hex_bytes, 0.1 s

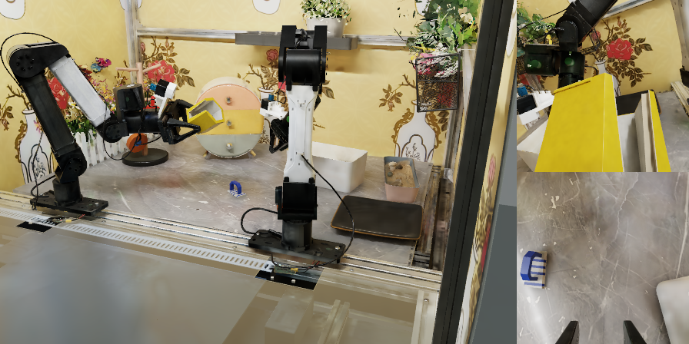R 54 400 1294, -41 83 38, 70 3 71, 34. L -151 303 1209, 98 -7 -20, -16 33 -93, 68. Camera 528, 0 34 94, 100 0 0

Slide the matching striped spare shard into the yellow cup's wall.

7D079A8117FD81A820A2480080080080080080063C
